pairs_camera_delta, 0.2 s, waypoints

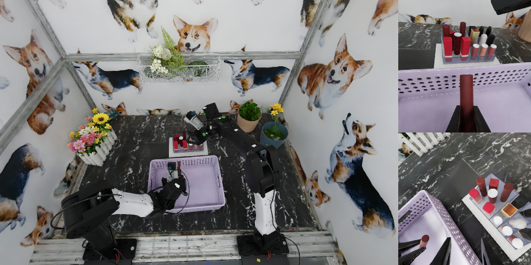R -41 33 906, -69 33 64, 51 -41 76, 35. L -98 184 882, 13 -48 87, 99 0 -15, 15. Camera 889, 0 -64 -77

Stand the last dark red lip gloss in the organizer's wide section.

R: position x=+10 y=+15 z=-43 rotation rx=-4.5 ry=-6.3 rz=-2.1 grip=+1 | L: position x=+22 y=-42 z=-18 rotation rx=+12.7 ry=+7.0 rz=+0.6 grip=-15
